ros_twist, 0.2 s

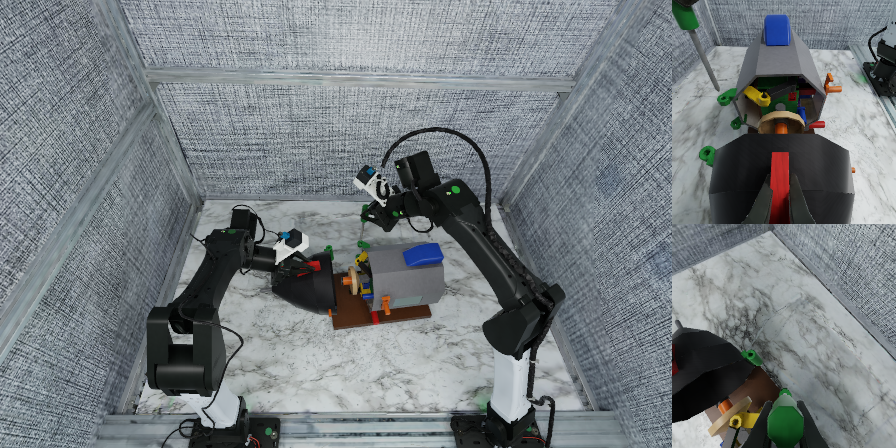R 432 -2 293, 41 58 -70, 82 -58 0, 18. L 329 139 214, 7 -92 -39, -100 -8 0, 11. Camera -92 98 900, 63 -3 -78, -1 -100 3

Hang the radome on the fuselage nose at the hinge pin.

right_twist: {linear: {x: 0.000, y: 0.000, z: 0.000}, angular: {x: 0.00, y: 0.00, z: 0.00}}
right_gripper: {position: 0.005}
left_twist: {linear: {x: 0.006, y: -0.029, z: -0.004}, angular: {x: 0.02, y: 0.02, z: 0.02}}
left_gripper: {position: 0.000}
